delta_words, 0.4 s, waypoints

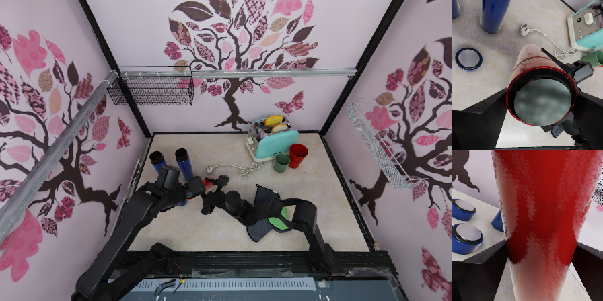R -113 742 400, -77 5 64, 47 -63 62, 59. L -148 642 321, 30 79 54, 86 -46 19, 58. Camera 881, -1 77 63, 100 1 0

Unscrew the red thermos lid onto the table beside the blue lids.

R down 1 tipaway 0 close 15 L left 6 up 8 near 6 tipnear 3 ccw 8 tipright 5 close 14
